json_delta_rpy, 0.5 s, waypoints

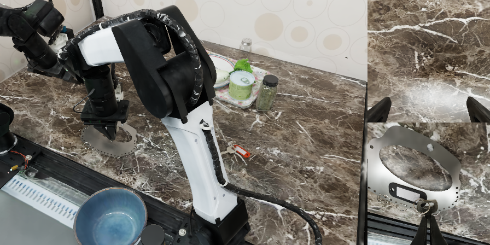R 132 50 56, 0 0 -100, 40 -92 0, 6. L 242 297 79, 41 7 -91, 11 -99 -2, 94. Camera -226 -319 592, 63 30 -71, 44 -90 1

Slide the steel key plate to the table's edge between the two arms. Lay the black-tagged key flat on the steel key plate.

{"right": {"position": {"x": -10.3, "y": 34.5, "z": 9.3}, "rotation": {"roll": 0.0, "pitch": 0.2, "yaw": -0.3}, "grip": 0.01}, "left": {"position": {"x": 35.6, "y": 23.6, "z": 23.5}, "rotation": {"roll": -0.7, "pitch": -4.5, "yaw": -5.6}, "grip": 1.00}}
